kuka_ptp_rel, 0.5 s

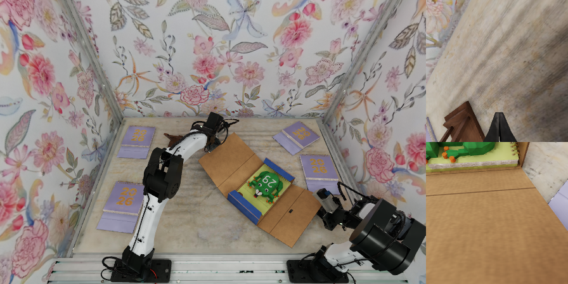R joints -46 83 28 -31 -43 -84, 216 -361 20, 53 44 -72, 64 -77 0, 0. L joints -26 134 112 -35 -15 29, 539 79 76, 59 0 -81, -63 -63 -46, 0. Camera -136 65 878, 64 -1 -77, 0 -100 1

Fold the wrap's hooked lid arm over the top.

R: PTP_REL {A1 3.59, A2 -8.05, A3 4.95, A4 -9.16, A5 -0.53, A6 4.47}
L: PTP_REL {A1 -2.28, A2 -2.02, A3 -2.03, A4 -0.58, A5 -0.57, A6 -1.68}
